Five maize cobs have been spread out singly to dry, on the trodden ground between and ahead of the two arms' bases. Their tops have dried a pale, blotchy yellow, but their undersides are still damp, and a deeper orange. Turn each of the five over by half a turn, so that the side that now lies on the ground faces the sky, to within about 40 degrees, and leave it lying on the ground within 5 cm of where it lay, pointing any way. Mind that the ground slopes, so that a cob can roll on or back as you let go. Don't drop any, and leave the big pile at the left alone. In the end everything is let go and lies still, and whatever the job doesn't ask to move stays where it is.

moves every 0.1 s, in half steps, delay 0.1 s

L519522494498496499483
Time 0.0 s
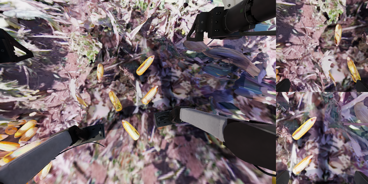C575 R559561320493589544599500515092 L415562293495589545599497517092

L538546488498494499483
L543548486498492499491
L543540486504488502500
L541534490509484505500
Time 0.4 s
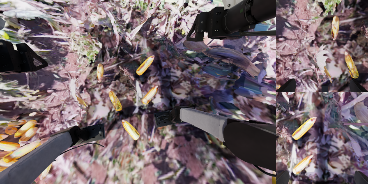C575 R559561320493589544599500515092 L422571291497592540599496517076

L547546488507484504500
L531530493507484504500
L527528496507482504500
L533534497507480504500
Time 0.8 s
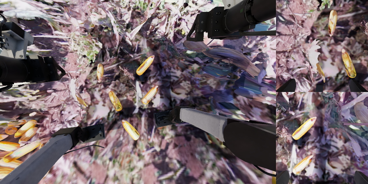C575 R559561320493589544599500515092 L430579288495592538598497520076

L546548490505482503500
L531532493508482502500
L528530494508478502500
L532536494510478503500
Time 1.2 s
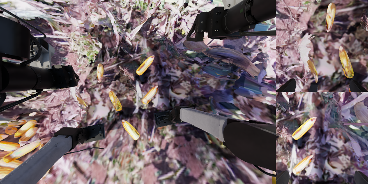C575 R559561320493589544599500515092 L438588286493593536597498523076

L547550488506480501500
L529534492506482501500
L527532496509478500500
L533536497509478500500
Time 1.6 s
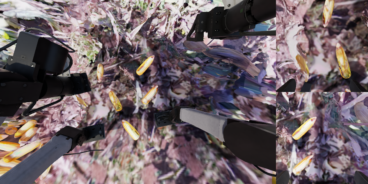C575 R559561320493589544599500515092 L445596283492594534596498528076

L549554489506480501500
L532538494506482501500
L530542498505480503500
L533548497505478503500
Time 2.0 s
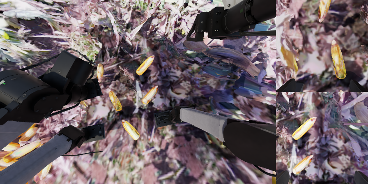C575 R559561320493589544599500515092 L453603281491594534595498532076

L546562490501482503500
L530546495504482502500
L530544498504480500500
L535548498506480501500
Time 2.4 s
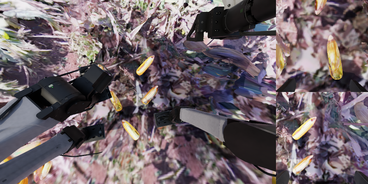C575 R559561320493589544599500515092 L460611279489594531594499535076

L545564492503482504500
L531550493503484504500
L527548496504484502500
L524546497506484501500
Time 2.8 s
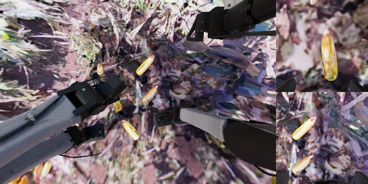C575 R559561320493589544599500515092 L468621277488595529591499541076

L525552495503486504500
L519546494503488504500
L512538499504488502500
L505532498504490502500
